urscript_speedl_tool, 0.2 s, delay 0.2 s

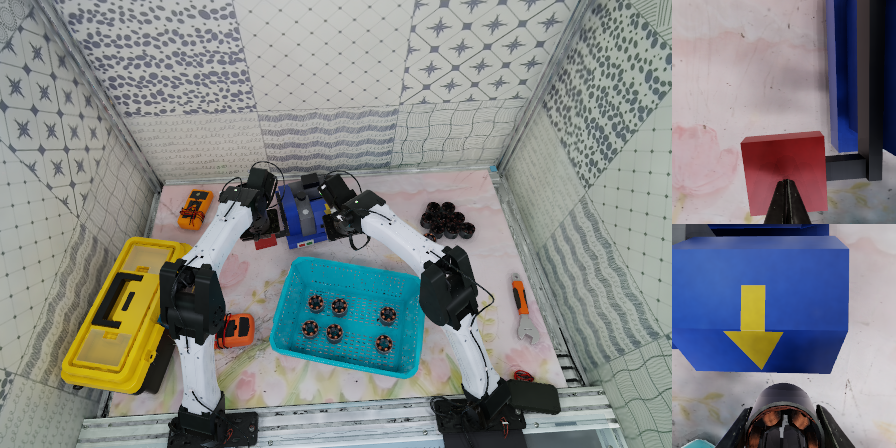R 0 879 572, -16 90 40, 96 3 29, 43. L -211 881 562, -7 96 29, 98 1 20, 2. Camera 995, -1 83 56, 100 1 0

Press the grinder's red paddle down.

speedl(in_tool([0.001, -0.026, 0.013, 0.00, -0.01, 0.01]), a=5) # right
rq_move(168) # right
speedl(in_tool([0.000, 0.000, 0.000, 0.00, 0.00, 0.00]), a=5) # left
rq_move(250) # left
